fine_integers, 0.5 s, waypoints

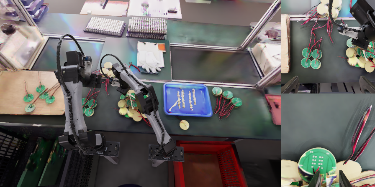R 369 91 43, -2 -3 -100, 92 -40 -1, 30. L 270 242 301, 46 -1 -89, 0 -100 1, 93. Camera -160 -32 964, 50 2 -87, 7 -100 2
36926,9123,4329,26231,17139,-535,2968,26963,24225,30113,30478,4,7375,9320

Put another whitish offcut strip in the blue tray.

36972,9160,4703,26238,17144,-404,2557,26959,24222,30115,30477,2,7375,9320
